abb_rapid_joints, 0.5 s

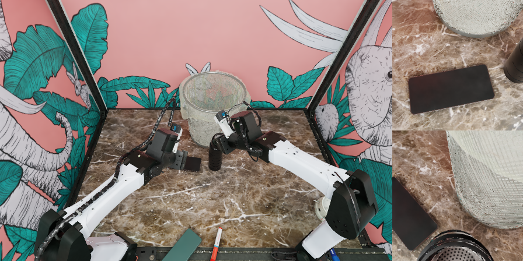R joints 37 93 76 -24 0 -1, 382 -28 215, 60 45 -66, 60 -80 0, 50. L joints -35 72 58 -32 -8 -8, 319 141 204, 66 -23 -72, -33 -94 0, 68. Camera -141 64 890, 64 0 -77, 1 -100 0
T_ROB_R: MoveAbsJ [36.7,93.4,76.3,-24.2,-0.2,-1.0], vmax, fine, tool0;
T_ROB_R: g_MoveTo 50.1;
T_ROB_L: MoveAbsJ [-35.1,71.9,58.5,-32.5,-8.4,-8.5], vmax, fine, tool0;
T_ROB_L: g_MoveTo 67.8;

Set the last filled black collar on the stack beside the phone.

T_ROB_R: MoveAbsJ [36.9,94.5,76.5,-23.0,-0.1,-0.9], vmax, fine, tool0;
T_ROB_R: g_MoveTo 7.5;
T_ROB_L: g_MoveTo 68.2;
